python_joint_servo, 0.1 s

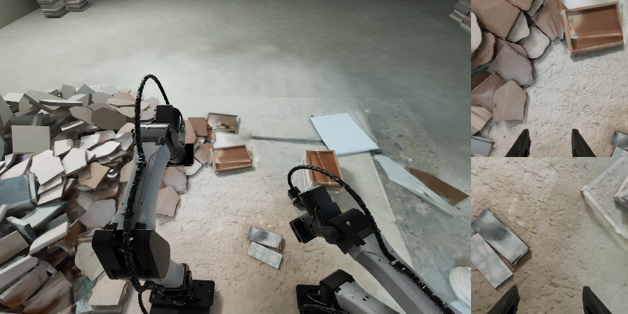R joints 30 50 44 -59 6 -2, 187 -144 150, 42 12 -90, 48 -87 11, 61. L joints 3 86 91 -70 1 0, 341 243 261, 43 0 -90, 4 -100 2, 40. Camera -101 43 824, 64 4 -77, 4 -100 -2
right.servo_j([0.517, 0.877, 0.771, -1.022, 0.100, -0.037])
right.gripper.move(0.061)
left.servo_j([0.053, 1.498, 1.596, -1.226, 0.021, -0.002])
left.gripper.move(0.040)

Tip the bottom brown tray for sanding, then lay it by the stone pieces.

right.servo_j([0.553, 0.865, 0.769, -1.019, 0.017, -0.122])
right.gripper.move(0.062)
left.servo_j([-0.002, 1.586, 1.579, -1.105, -0.045, -0.096])
left.gripper.move(0.039)
